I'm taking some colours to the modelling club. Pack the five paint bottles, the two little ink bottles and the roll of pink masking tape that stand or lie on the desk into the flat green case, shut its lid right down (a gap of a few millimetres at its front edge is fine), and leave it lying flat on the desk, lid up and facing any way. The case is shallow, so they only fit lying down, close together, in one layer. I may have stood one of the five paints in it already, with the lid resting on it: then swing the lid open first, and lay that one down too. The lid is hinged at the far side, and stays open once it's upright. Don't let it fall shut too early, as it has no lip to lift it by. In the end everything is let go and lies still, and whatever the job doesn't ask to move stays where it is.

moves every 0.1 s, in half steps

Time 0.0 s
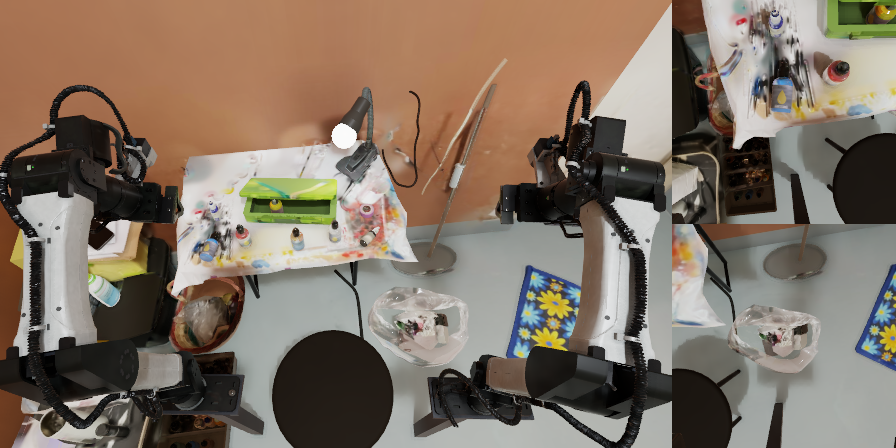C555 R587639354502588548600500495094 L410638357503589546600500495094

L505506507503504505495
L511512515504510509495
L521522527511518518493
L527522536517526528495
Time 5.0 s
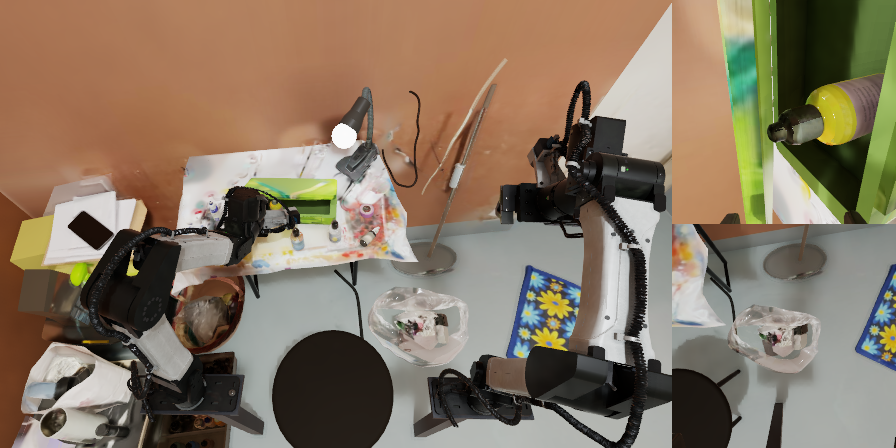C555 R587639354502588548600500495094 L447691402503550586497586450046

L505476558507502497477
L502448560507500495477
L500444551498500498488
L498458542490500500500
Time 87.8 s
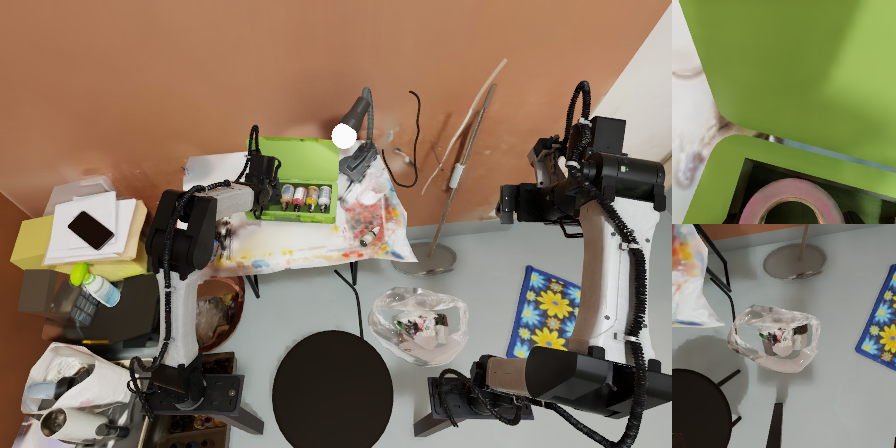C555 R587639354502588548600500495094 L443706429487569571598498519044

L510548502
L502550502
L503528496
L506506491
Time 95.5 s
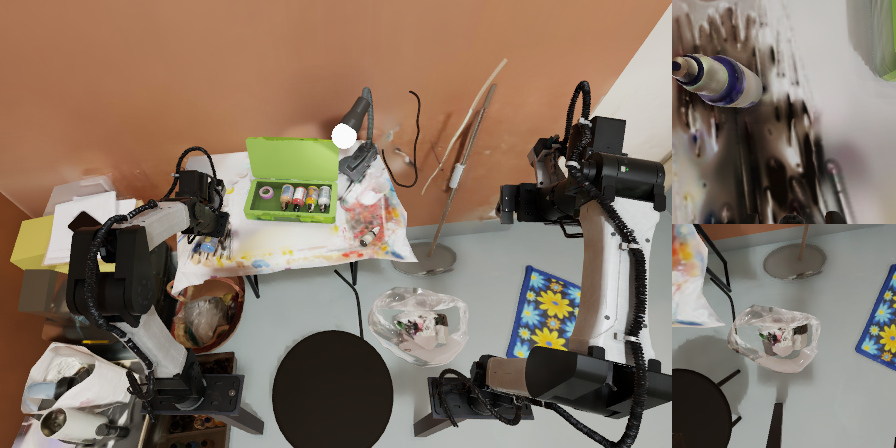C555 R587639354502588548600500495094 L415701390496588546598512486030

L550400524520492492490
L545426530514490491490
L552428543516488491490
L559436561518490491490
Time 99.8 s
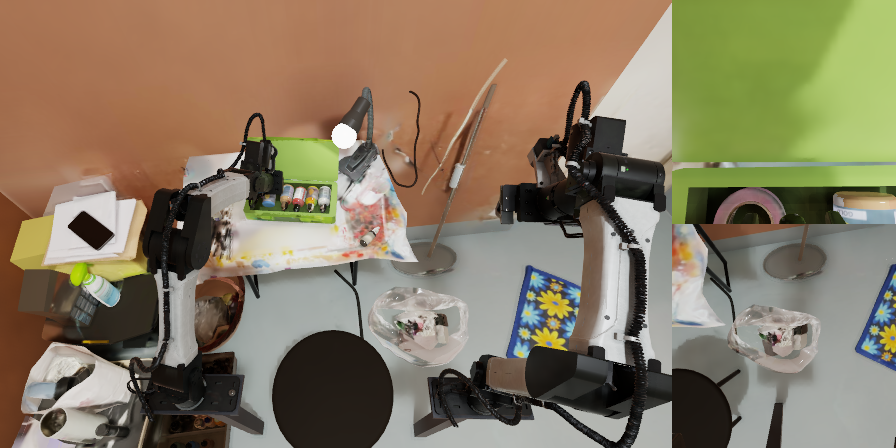C555 R587639354502588548600500495094 L449700431505574567600500493030

hold
L500506498
L500504498
L500506498
L500504500
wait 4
L503514495502500500490
L506522489506500499490
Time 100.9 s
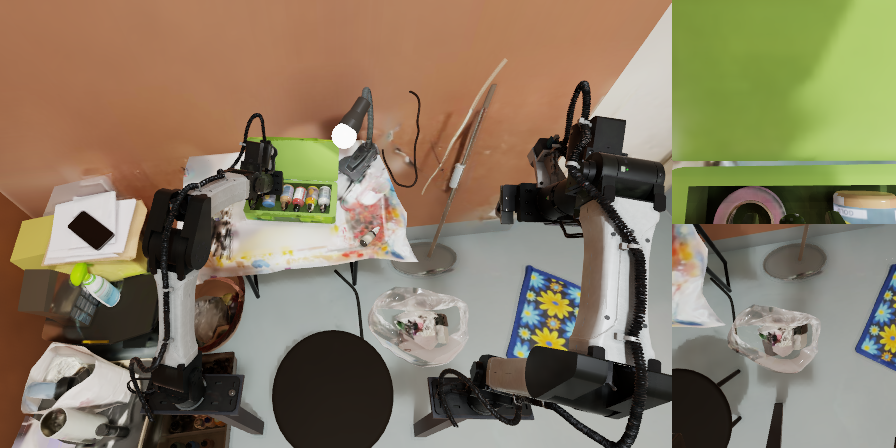C555 R587639354502588548600500495094 L449701431505574567600500493030

L511524488508500500490
L517512495511500498490
L523486509515500497490
L527482509511500496490
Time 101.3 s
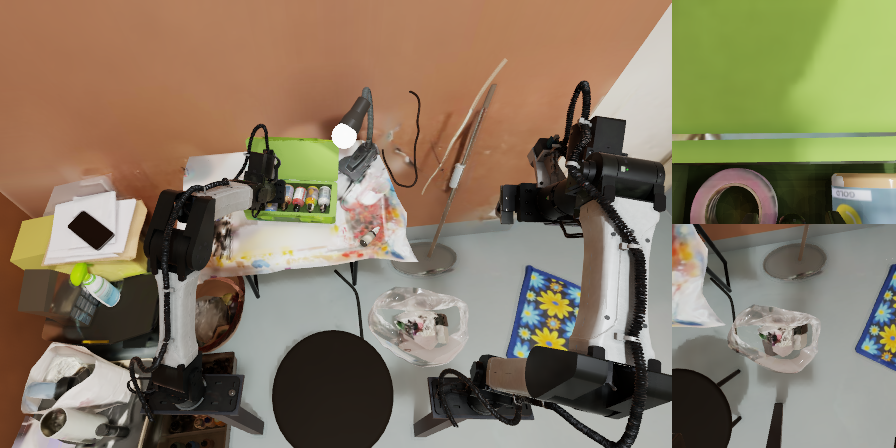C555 R587639354502588548600500495094 L451706428505573568600501493030

L523486507509500498490
L519490506507498497490
L511498506
L505504505
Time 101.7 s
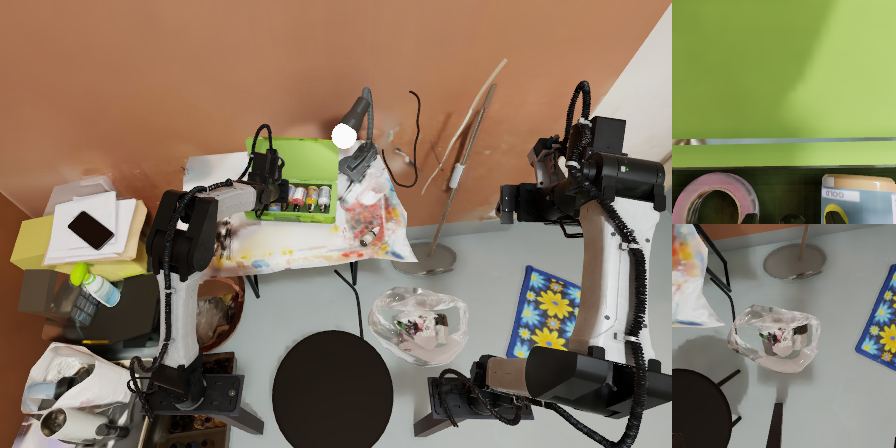C555 R587639354502588548600500495094 L453705428505572570600500493030

L503504505
L504506503
L499506504502500498514
L495506503502500498508
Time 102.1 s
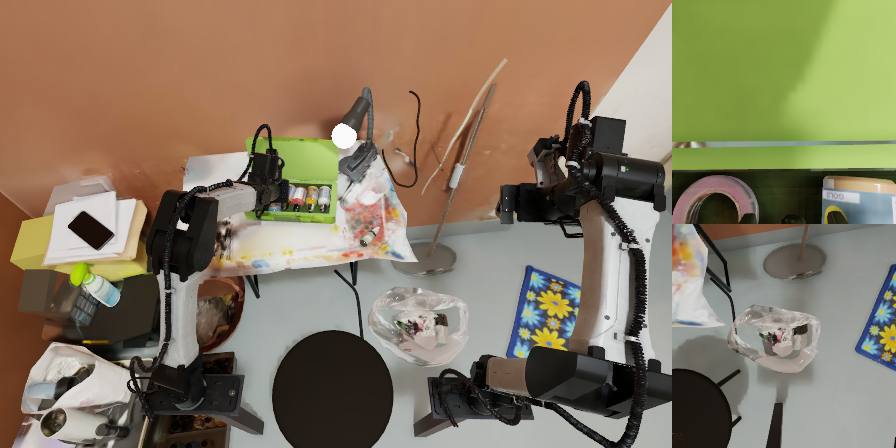C555 R587639354502588548600500495094 L453705428505571570600500493036

L495506503500500498505
L496508501
L497490495
L498472489
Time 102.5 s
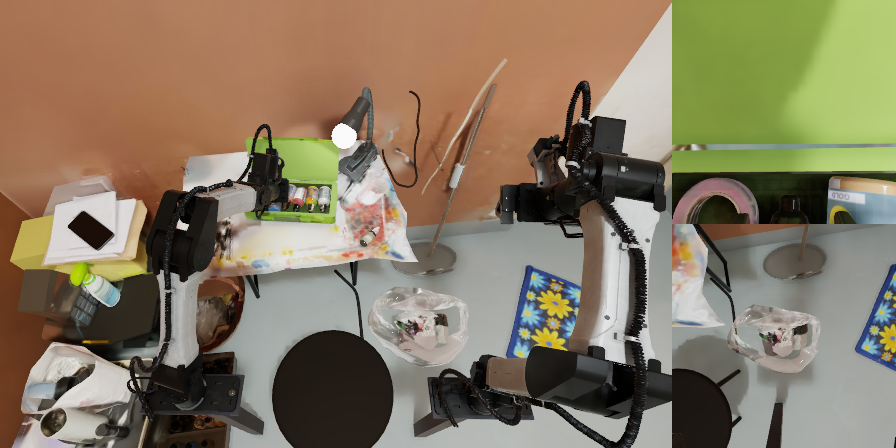C555 R587639354502588548600500495094 L453705428505570571600500493037

L503444476
L506420462496504499500
L522434443491510502500
L541464427487516503500
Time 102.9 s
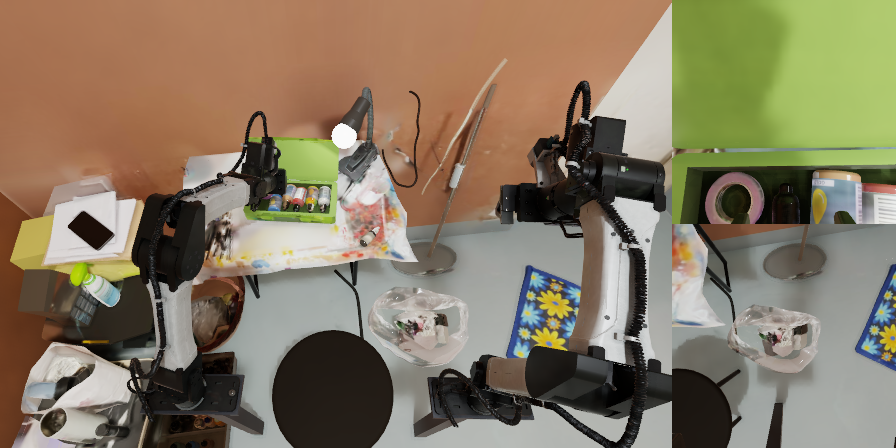C555 R587639354502588548600500495094 L454690425507567573600499492037

L554502417480520506500
L558532414476522509500
L559536418476524509500
L558530424478524508500
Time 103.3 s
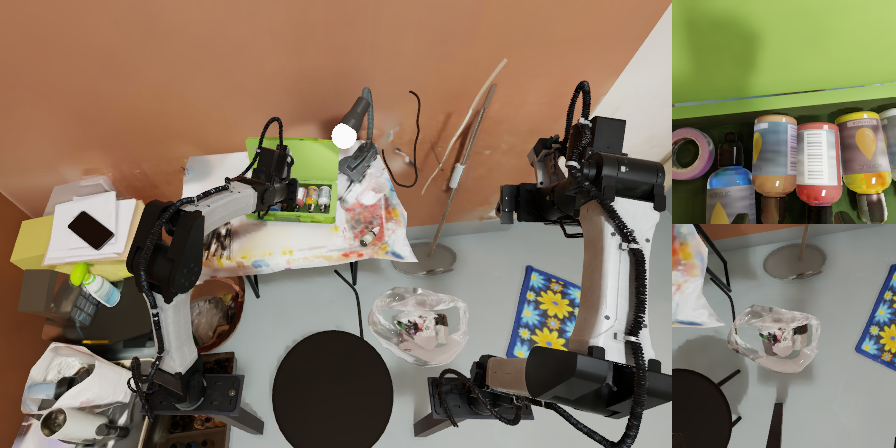C555 R587639354502588548600500495094 L464691414512573568598501482037

L562520427480524508500
L566516428480526508500
L565516430480526508500
L569520430480528508500
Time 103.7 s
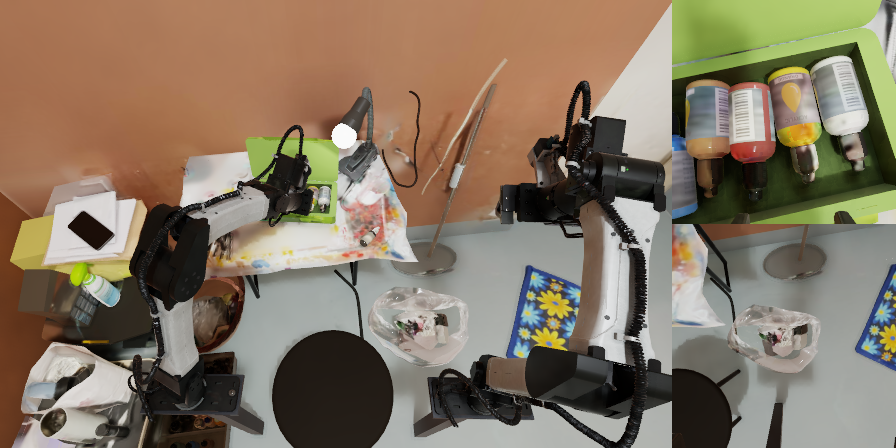C555 R587639354502588548600500495094 L475692405516577562596503472037

L571518433480528508500
L572512439480528506500
L579506444482528507500
L583504452483528505500
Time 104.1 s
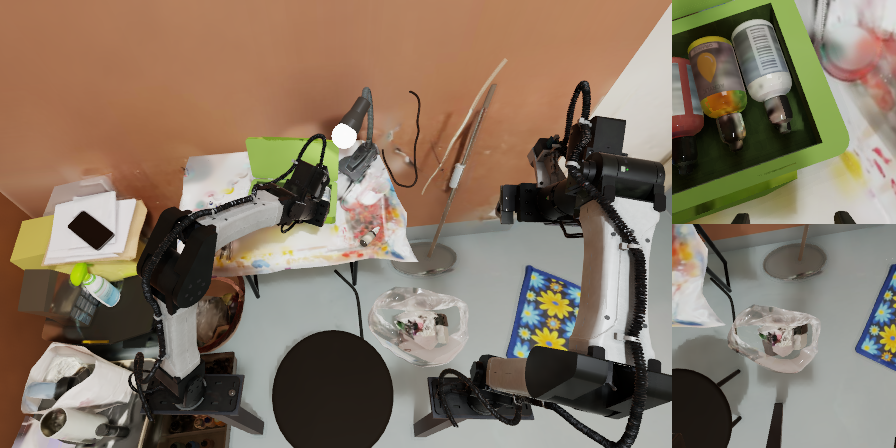C555 R587639354502588548600500495094 L486692397521581555592503461037

L583512454480528506500
L581530453478528510500
L581548453473528513500
L577560450473528515500
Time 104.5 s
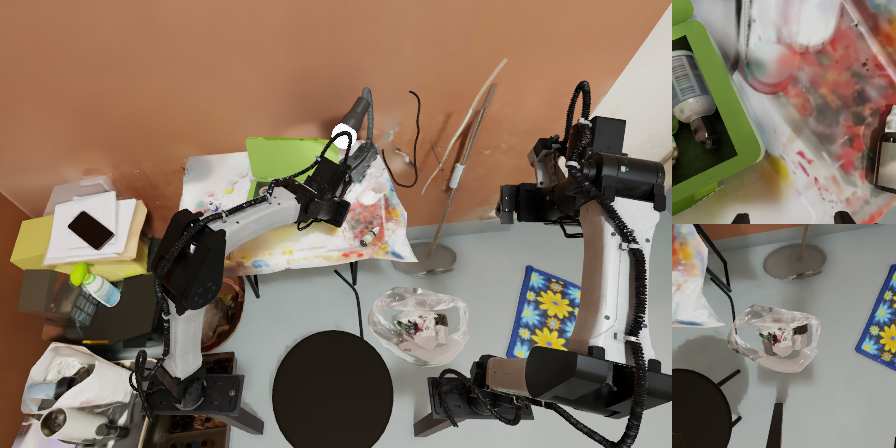C555 R587639354502588548600500495094 L498688393526581552587502452037

L571558453473526515500
L559554459475524513500
L549548467477520512500
L540550471477518512500
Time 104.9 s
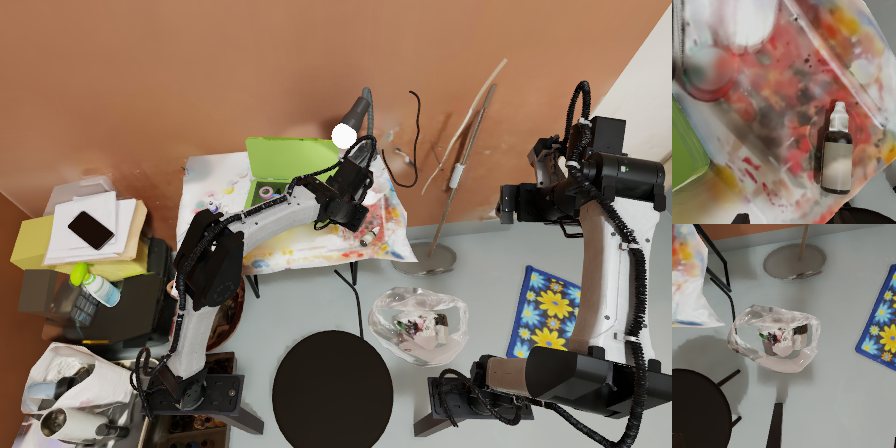C555 R587639354502588548600500495094 L510689389529585544582502443037

L532550472479516512500
L526552473479516512500
L522552474481514513500
L521550478482514511500
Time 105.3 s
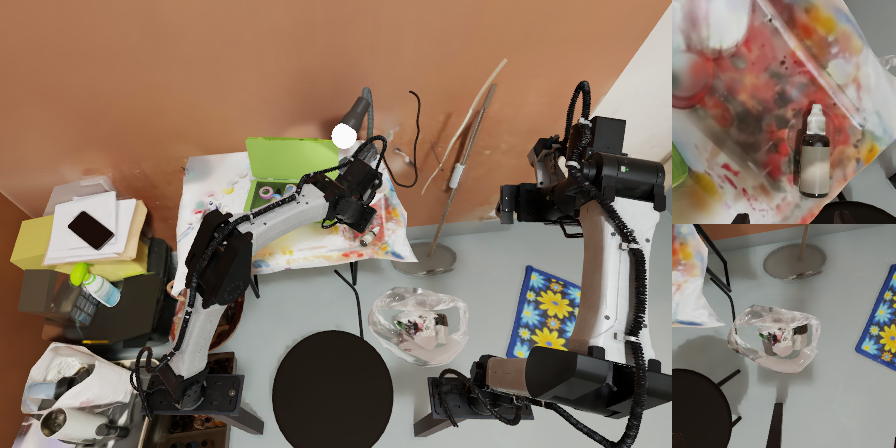C555 R587639354502588548600500495094 L514689387530586541580501440037

L519550477482512511500
L519550477482512511500
L519550477484512509500
L515550478484512509500
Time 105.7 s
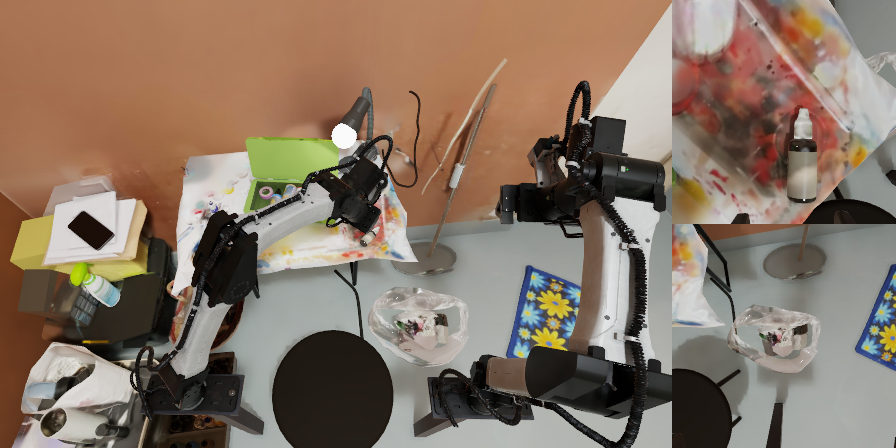C555 R587639354502588548600500495094 L517689387530587539578501438037

L508550479484510509500
L506550483486510509500
L505548485486508509500
L505548485486508509500
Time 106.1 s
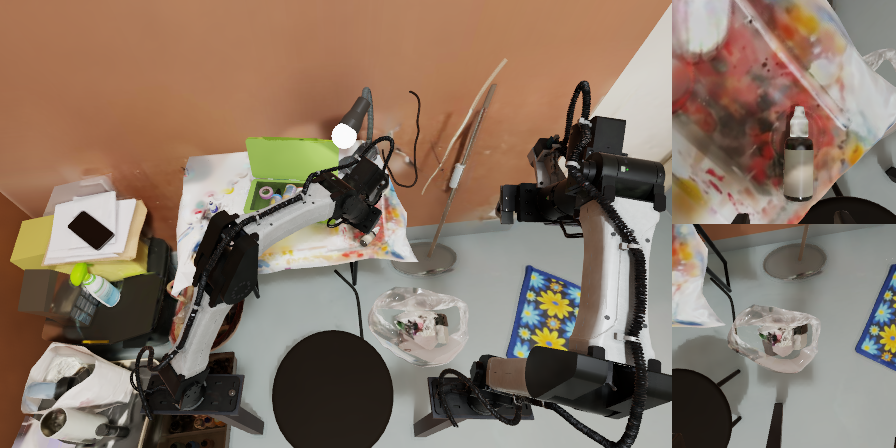C555 R587639354502588548600500495094 L518690386530588538578501437037

L505548485486508507500
L501546484488508508500
L499532485491506506500
L500514492495502503500
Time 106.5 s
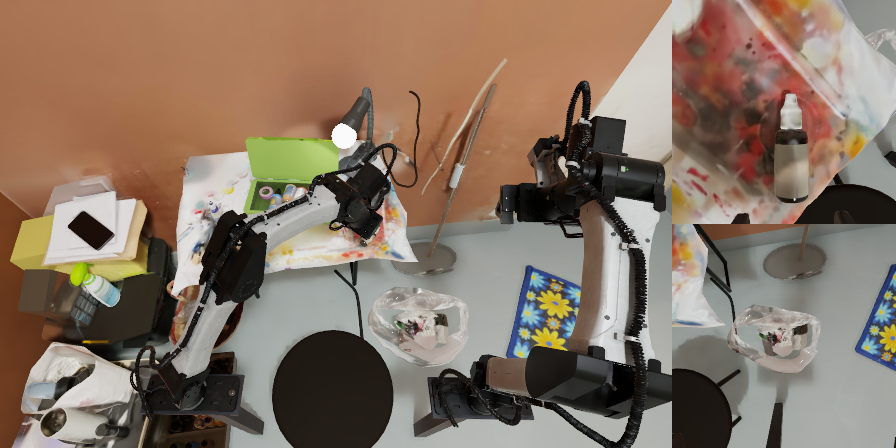C555 R587639354502588548600500495094 L518695385528590532576500435037

L501504496
hold
L502496502
L502496502
L501496504
L501496504
L502496502
L500496502
L500498502
hold
L509510514
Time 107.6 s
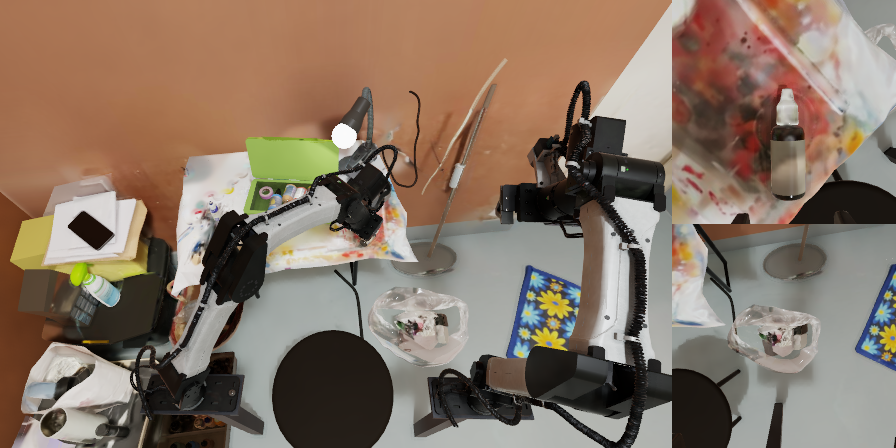C555 R587639354502588548600500495094 L518696384528591532575500434037

L520522524
L529540537
L530558541
L525566538
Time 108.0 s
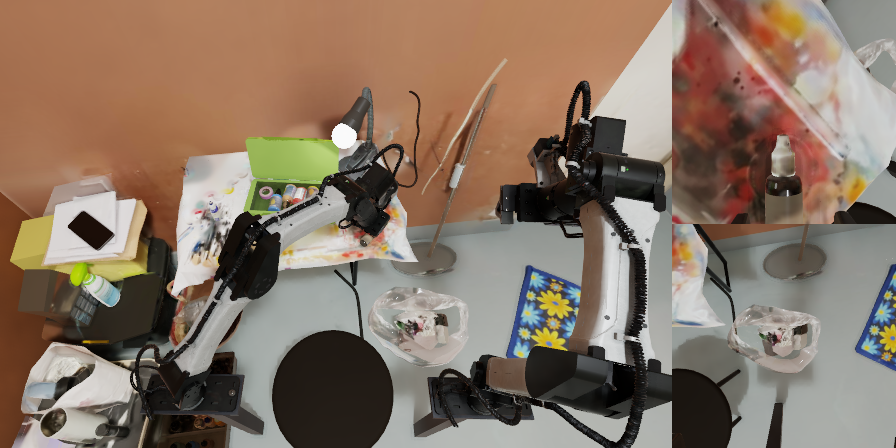C555 R587639354502588548600500495094 L524701390529590533575500434037

L520566533
L506562520
L500558512
L494550507
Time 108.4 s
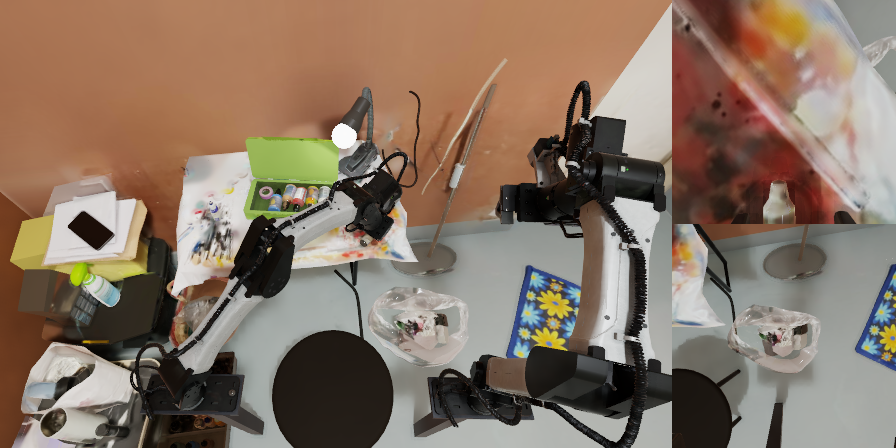C555 R587639354502588548600500495094 L527709392528591532575500434037

L496544509
L496536509
L493534505
L491532502
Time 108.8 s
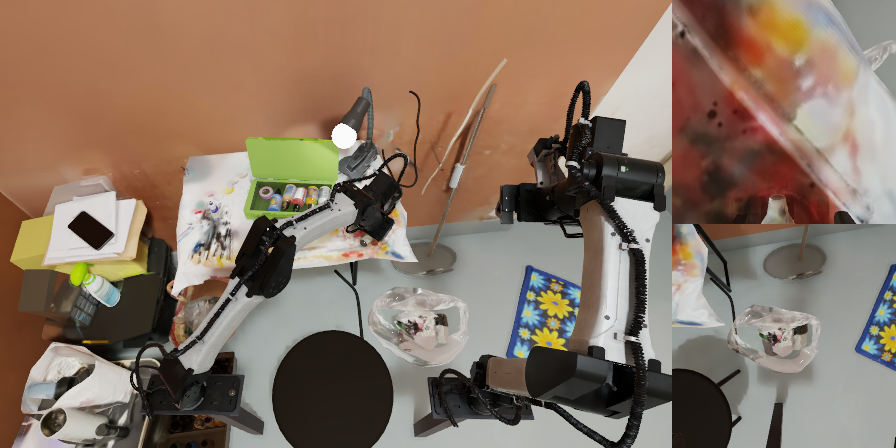C555 R587639354502588548600500495094 L528711393529590533575500434037

L489532502
L489530502498500502493
L489530502498500502493
L492524500498500502486
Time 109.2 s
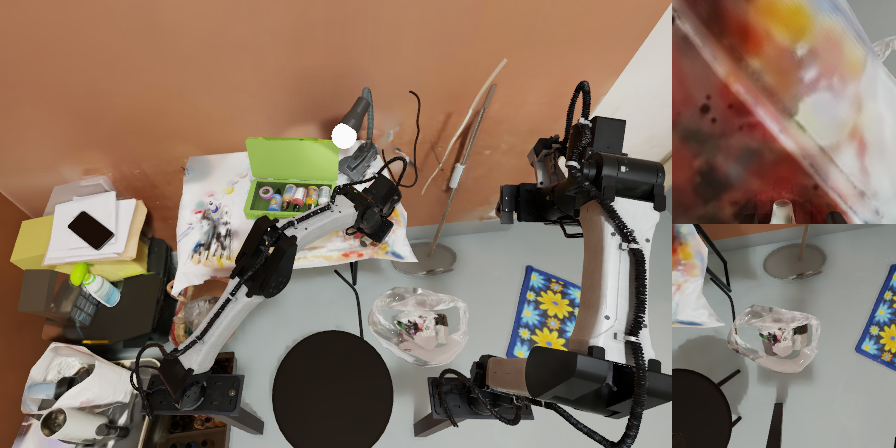C555 R587639354502588548600500495094 L527713393528590533575500434028

L495512503498500500486
L496510501498500502486
L496510501498500502487
L496510501498500502488
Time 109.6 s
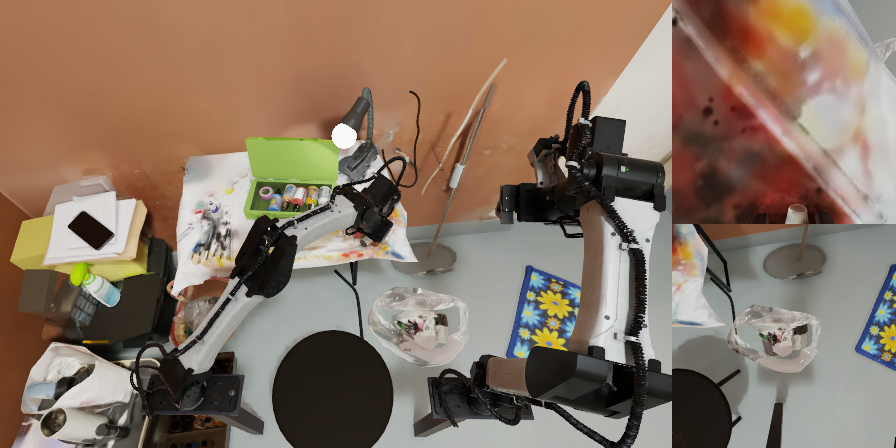C555 R587639354502588548600500495094 L527713393529590533576500435021

L496510499498500502493
L496510499498500502493
L494488499498500502493
L493468496
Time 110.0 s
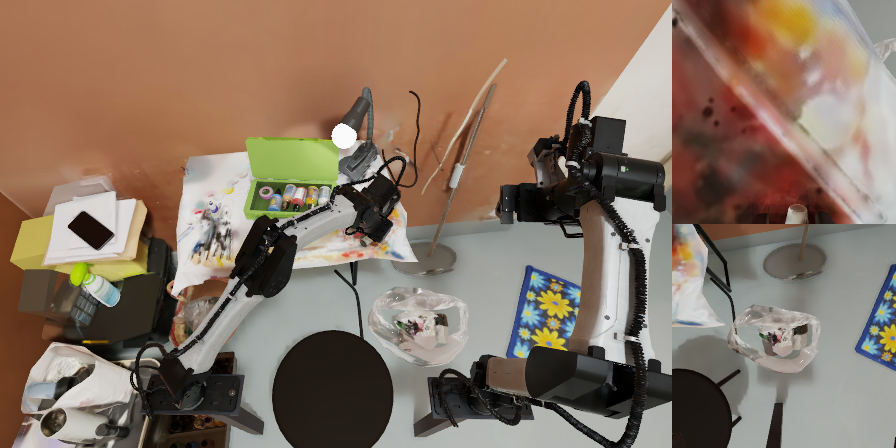C555 R587639354502588548600500495094 L527713393529590532576499434021

L475432493502498500490
L457398489504494501490
L422376492509486498490
L431376496511488496490
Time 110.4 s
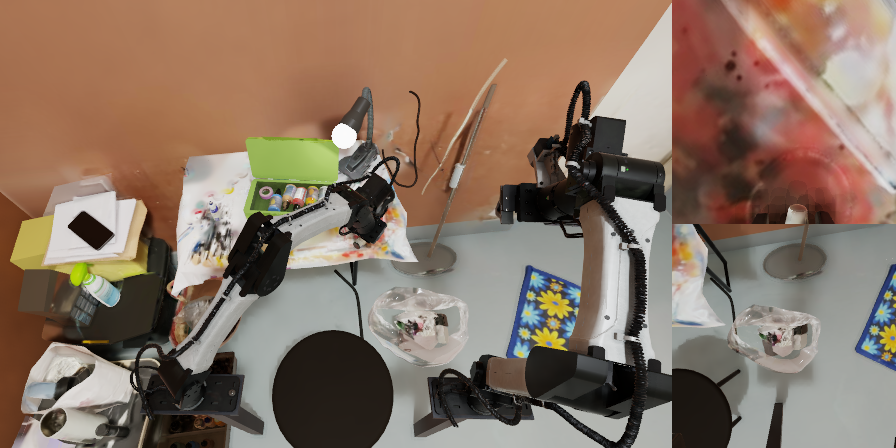C555 R587639354502588548600500495094 L520712391525592529577499436021

L421356508520484490490
L431358527527482485490
L423372527529480486490
L424376542532478484490
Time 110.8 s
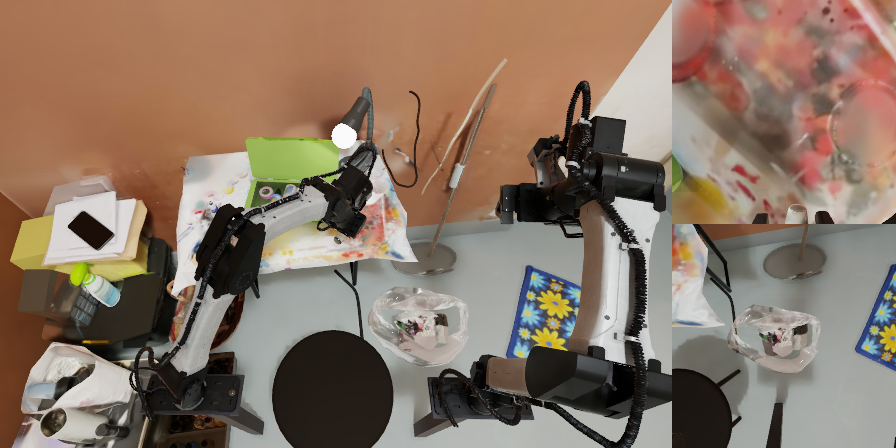C555 R587639354502588548600500495094 L508704390524592532581499441021

L449390539531482486490
L451396541531480488490
L447398542533480488490
L430398543533478488490
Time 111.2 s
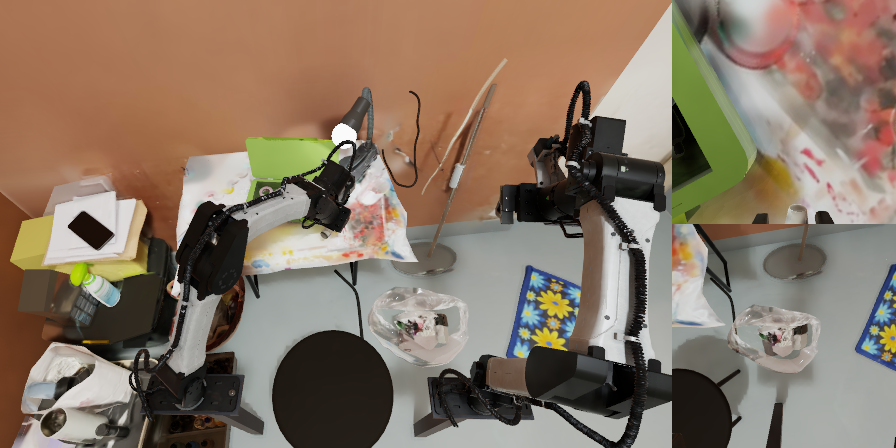C555 R587639354502588548600500495094 L497701395523589539585501448021

L445398540531480488490
L441396549535480487490
L441398551535480487490
L428404551535478487490
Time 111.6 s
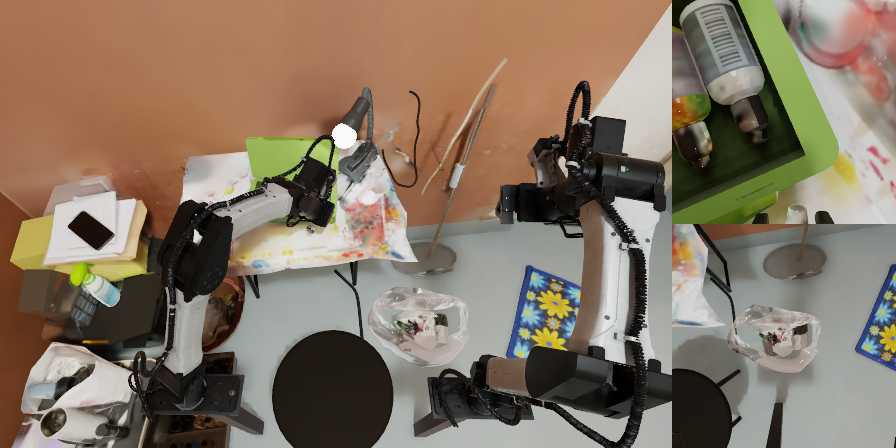C555 R587639354502588548600500495094 L488699399522587545589501455021

L446404546533480488490
L443404550535480489490
L443406552537480489490
L430408553537478489490
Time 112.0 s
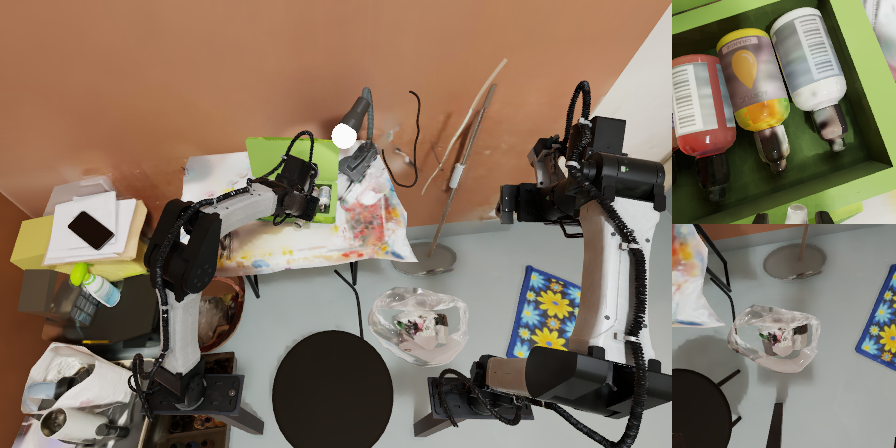C555 R587639354502588548600500495094 L476699404519584552593501464021

L446408546535482491490
L443406552536480491490
L442406556538480491490
L431408559538478491490
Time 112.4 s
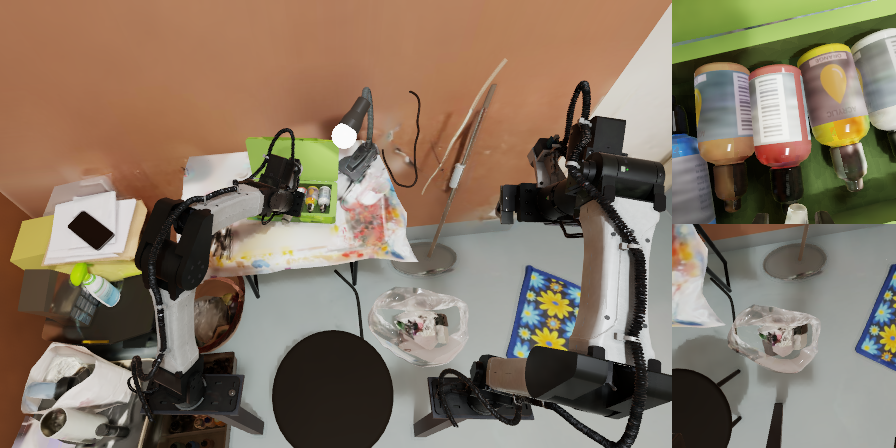C555 R587639354502588548600500495094 L466700410516580558596501472021

L445406550536482493490
L442408554536482493490
L442414554538482493490
L433418560538480493490
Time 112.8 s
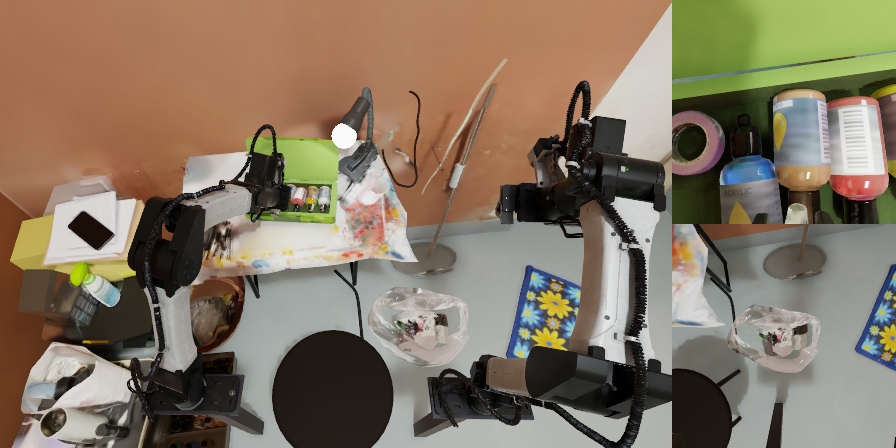C555 R587639354502588548600500495094 L456699416513576564598500480021

L447422549534482495490
L452434547531484496490
L463452541529486498490
L464464538527486497490
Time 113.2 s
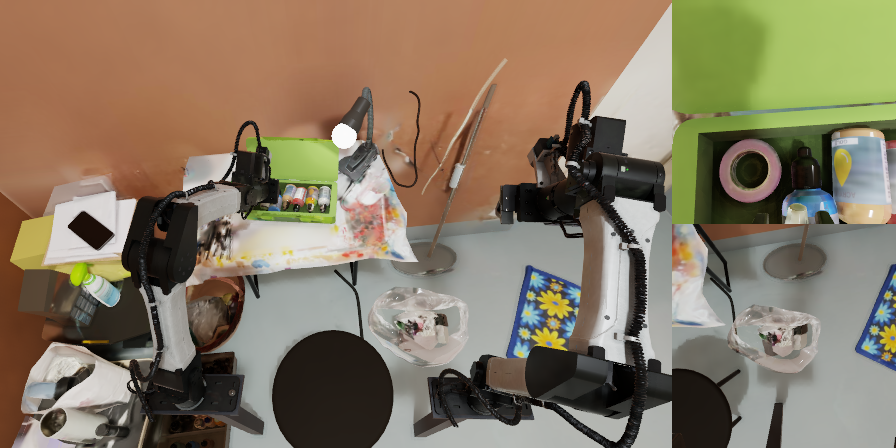C555 R587639354502588548600500495094 L448697422510570571599499487021

L466472536523486498490
L472482527518488500490
L483482521516490499490
L493480515516492499490
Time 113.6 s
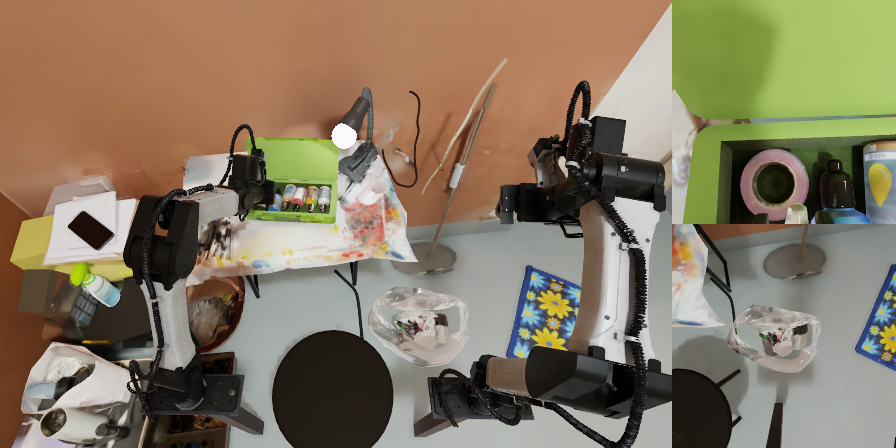C555 R587639354502588548600500495094 L445700424508568573599499490021

L495478513516494499490
L495474513516494499490
L495472513516492499490
L495474513516492499490
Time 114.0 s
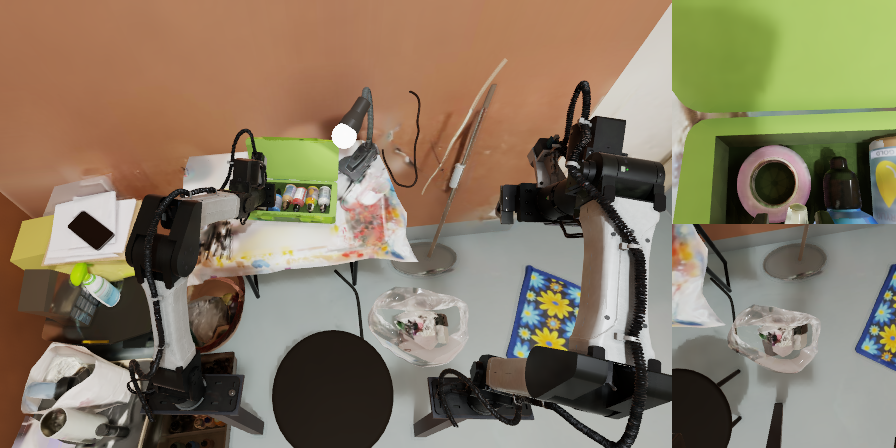C555 R587639354502588548600500495094 L445703424509567573599499490021

L496474511514494501490
L494472511514494501490
L495466513514492501490
L495462513514492501490
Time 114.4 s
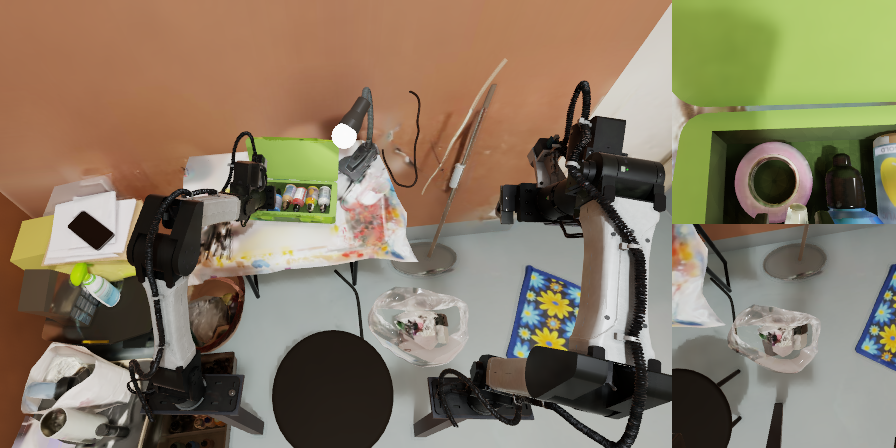C555 R587639354502588548600500495094 L445704424509567573599499490021

L495460513514494501490
L495462513514494501490
L495462513514494501490
L496464509512494500490
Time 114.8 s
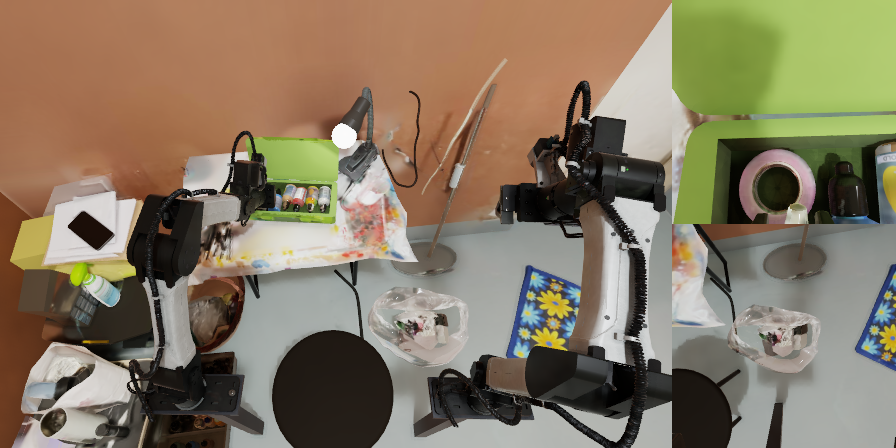C555 R587639354502588548600500495094 L444703425507566575600500491021

L497468505508494500490
L499472504506496499490
L499472504507498497490
L502474502505500497490
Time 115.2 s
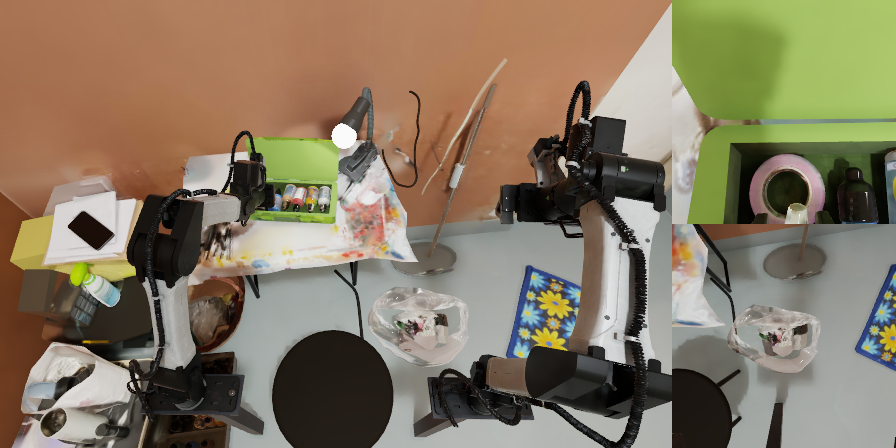C555 R587639354502588548600500495094 L443703425505565576600501493021

L502476502
L504478501
L504484501
L504494501
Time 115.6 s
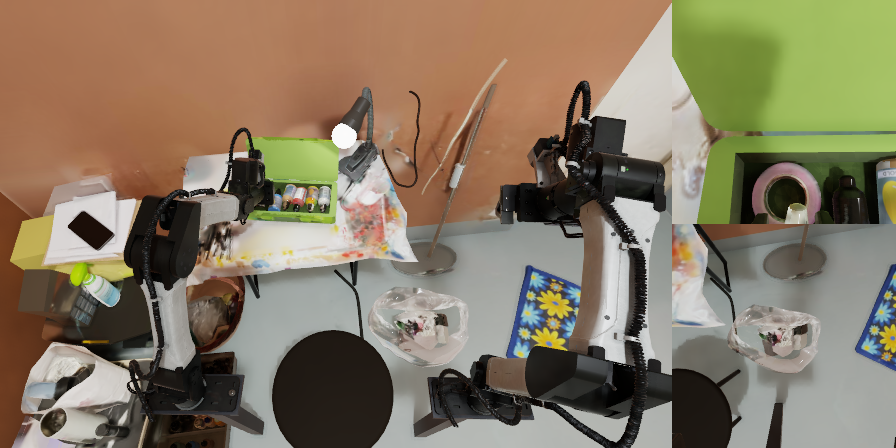C555 R587639354502588548600500495094 L443700426505563578600500493021

hold
L502504498
L502504498
L502504498
L502504498
L502504498
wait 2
L501514494
L504526491
L508530489
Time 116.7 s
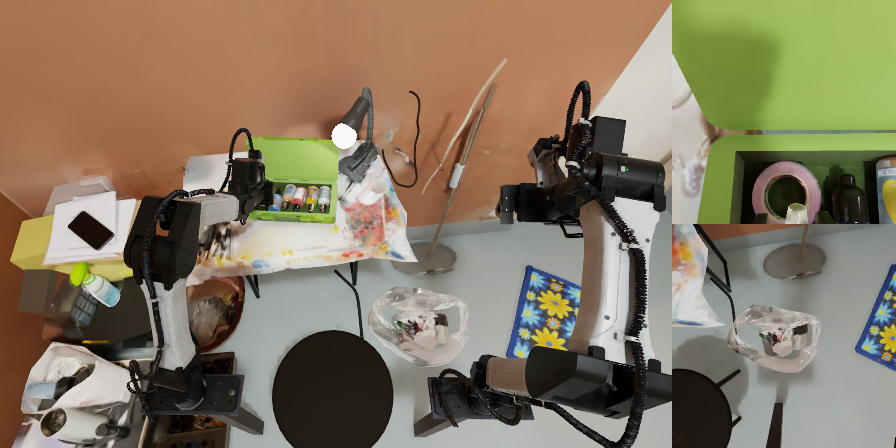C555 R587639354502588548600500495094 L443700425505563577600500493021

L513532488
L518526493
L523522498
L516526499
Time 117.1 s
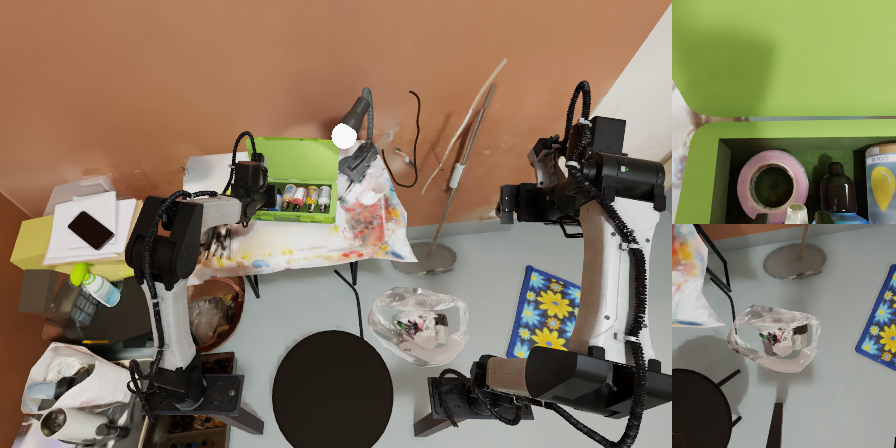C555 R587639354502588548600500495094 L446701424507563577600499492021

L506532501
L500532500
L498534500
L492536498498498502514
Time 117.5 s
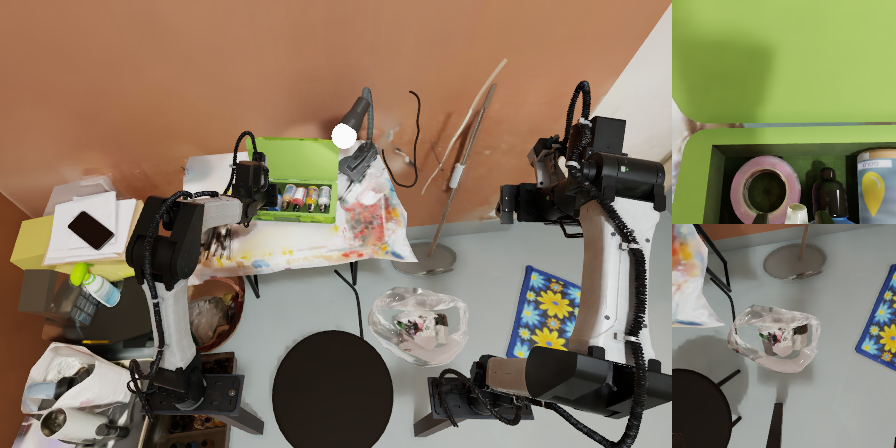C555 R587639354502588548600500495094 L446701424507562578600499492022

L490536498498498502508
L490538498
L495538497
L494518491
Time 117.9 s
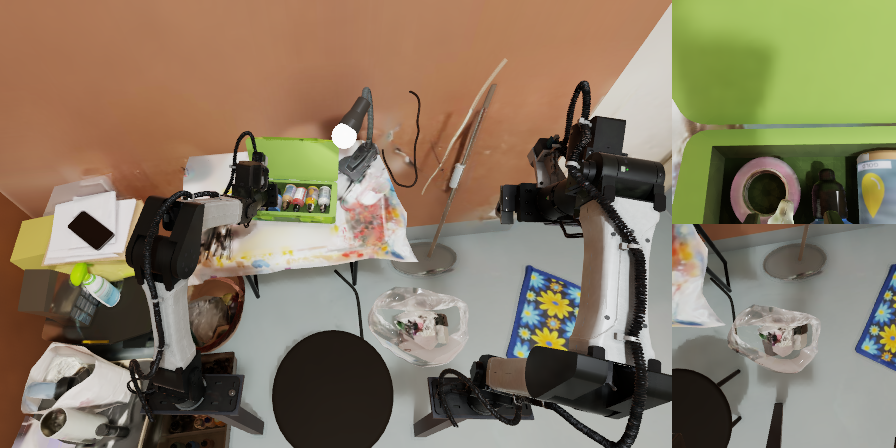C555 R587639354502588548600500495094 L446701424507562578600499492028

L493498484
L486464469498500502500
L481428453502502502500
L467418442508506500500
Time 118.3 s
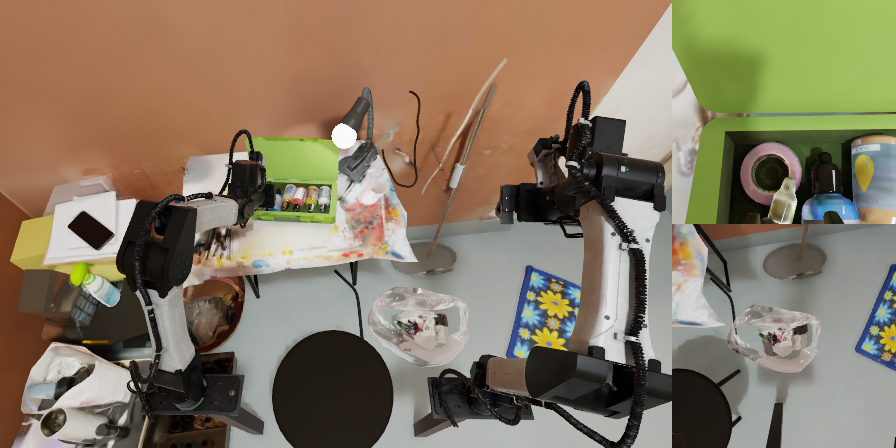C555 R587639354502588548600500495094 L445694420508561579600498492028

L453430439515510499500
L443460437515514499500
L462488458510514500500
L466486465516520499507
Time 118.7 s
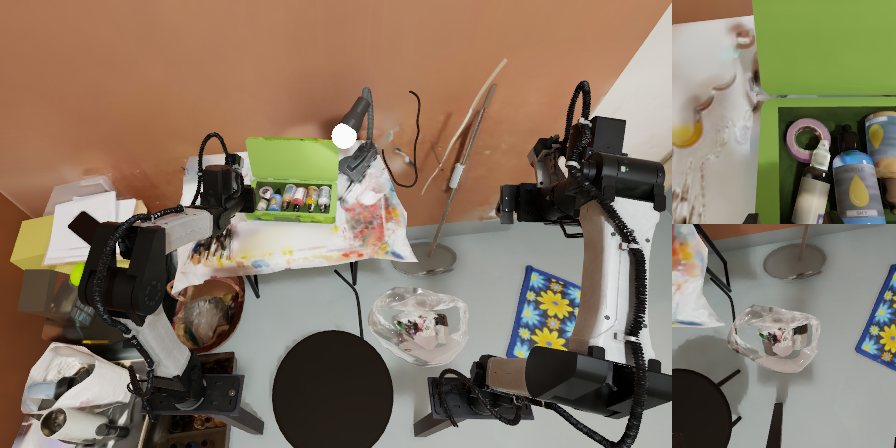C555 R587639354502588548600500495094 L436687410510557581599496490030

L464476464525526499507
L453470452529528498500
L464466468527524497500
L469466473533528499506
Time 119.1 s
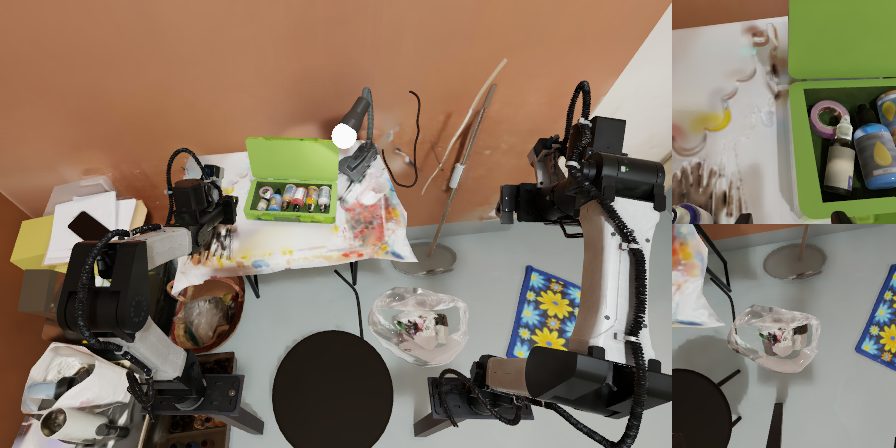C555 R587639354502588548600500495094 L426685403517550585598494484036

L467476471535532497506
L459488461535534497500
L446494465539534498507
L453492470543538499507
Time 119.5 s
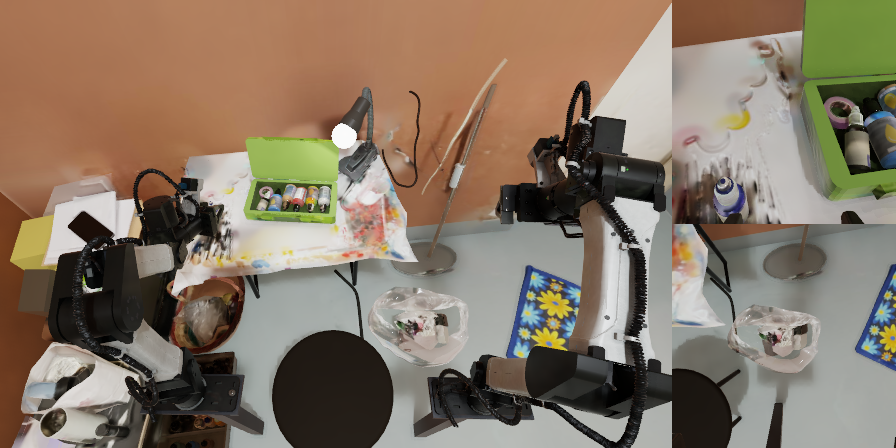C555 R587639354502588548600500495094 L415685397527538589596492474045

L460500474543538500500
L468526477537538499500
L477536481531536500500
L483534484528534502500
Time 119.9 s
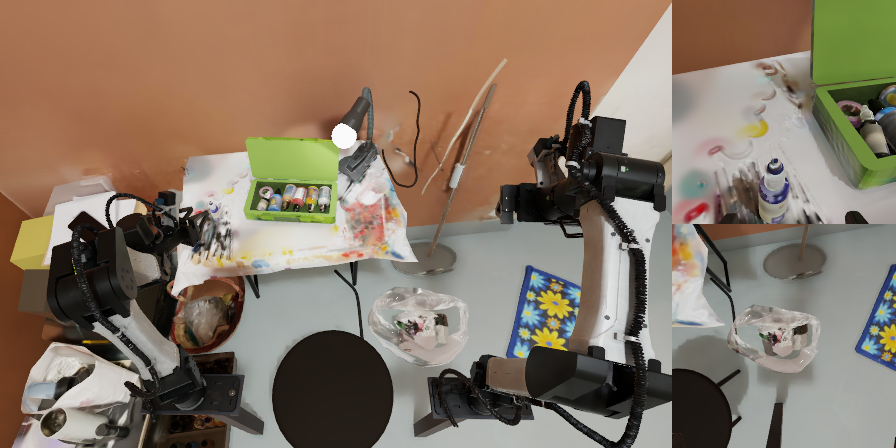C555 R587639354502588548600500495094 L406689395537524590593493463047

L489524484526530503500
L495514487524524503500
L495512493522520504500
L496514497518518504500
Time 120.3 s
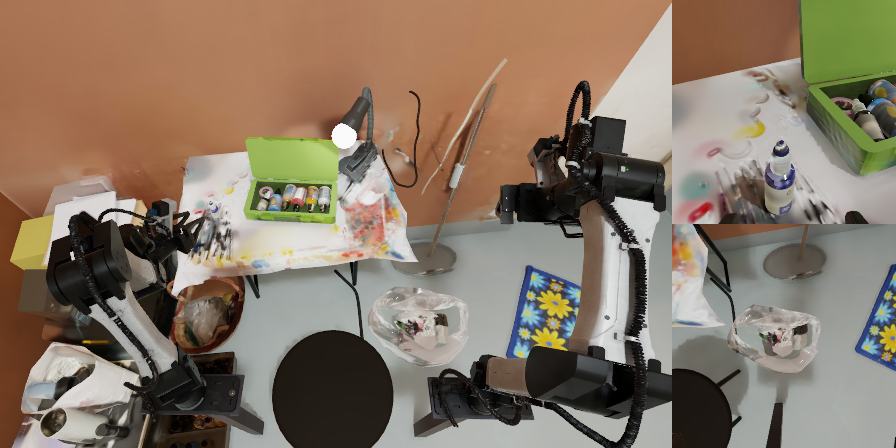C555 R587639354502588548600500495094 L403692393545515588589496455047

L494516499514514503500
L492518500512512502500
L490520498510510502500
L490524498508510500500
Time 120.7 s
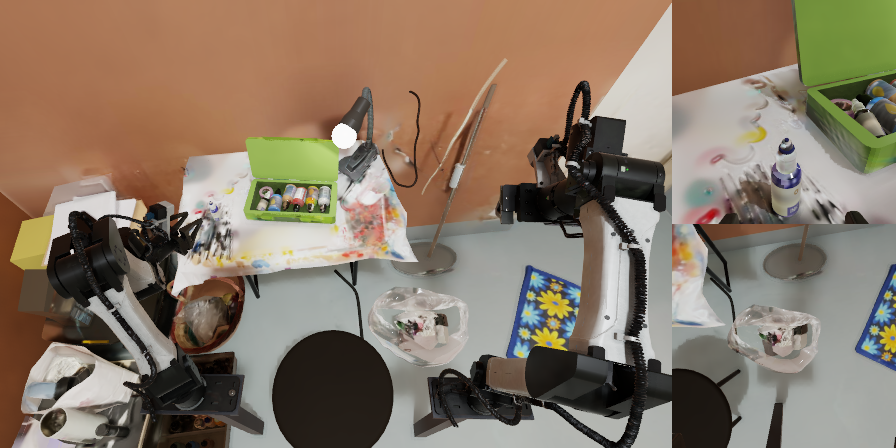C555 R587639354502588548600500495094 L401693393548511587588500452047

L490524498506510499500
L496520497504508499500
L500516498502506498500
L503516496
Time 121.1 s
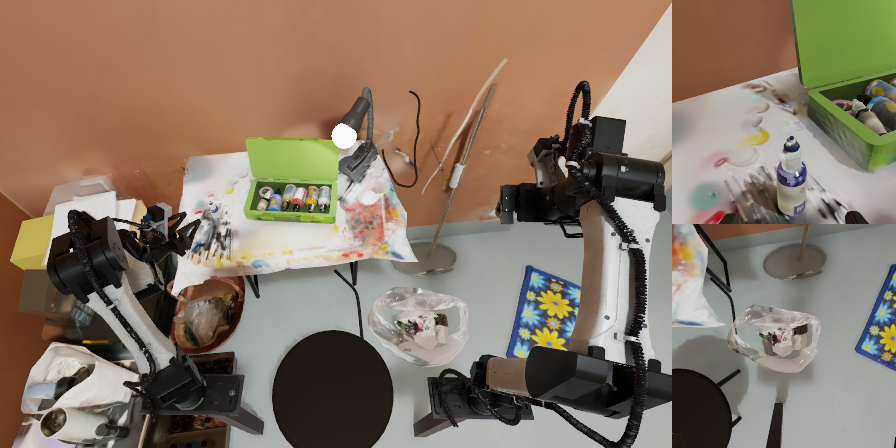C555 R587639354502588548600500495094 L400693393550508586587502450047

L502520498
L500522498496504497500
L500520498
L498512498
